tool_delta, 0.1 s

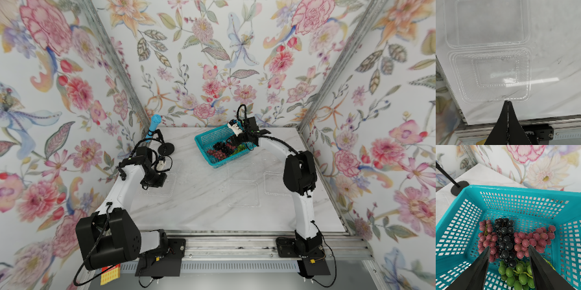R 79 667 601, -58 66 48, 71 14 69, 57. L -291 684 313, 2 99 16, 99 1 -14, 0. Camera 797, 0 77 64, 100 0 0

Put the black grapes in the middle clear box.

R499492505503499499499 L496501497499497500500
